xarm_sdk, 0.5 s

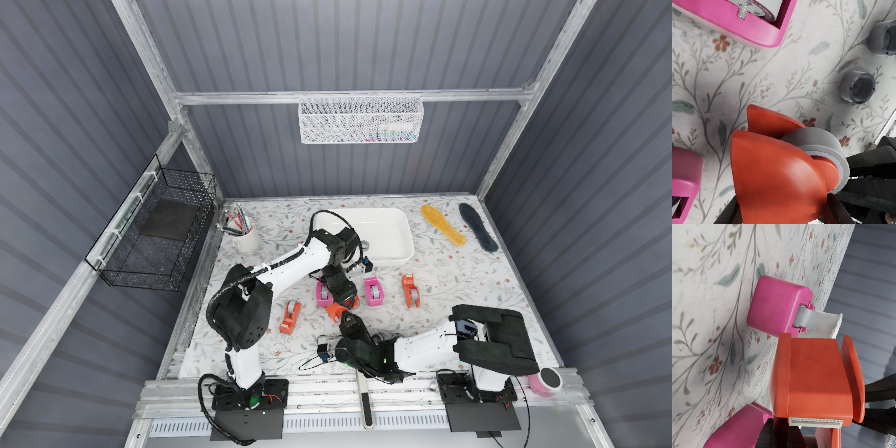R 187 39 76, 86 31 -41, 32 31 89, 9. L 220 42 110, -23 -26 -94, -82 -46 33, 46. Camera -121 66 886, 63 0 -77, -2 -100 -1
right.set_servo_cartesian([187.3, 39.4, 75.7, 114.9, 9.6, 114.0])
right.set_gripper_position(78)
left.set_servo_cartesian([219.9, 42.0, 109.9, 160.5, -6.1, -58.8])
left.set_gripper_position(413)

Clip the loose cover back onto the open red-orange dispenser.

right.set_servo_cartesian([188.4, 41.9, 82.1, 113.2, 8.4, 113.3])
right.set_gripper_position(0)
left.set_servo_cartesian([220.9, 43.3, 115.5, 160.2, -5.7, -58.7])
left.set_gripper_position(11)
